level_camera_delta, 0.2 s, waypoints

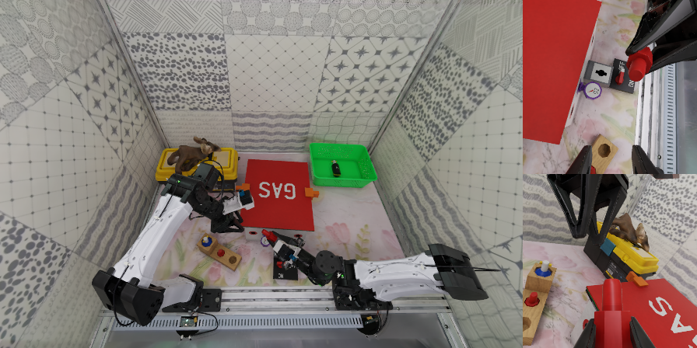R 52 656 270, -77 5 63, 55 -44 71, 26. L -58 623 299, 66 75 -7, 13 -20 -97, 34. Camera 886, 2 77 63, 100 -2 0

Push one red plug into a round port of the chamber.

R515515503488519504474 L480534495500503509501
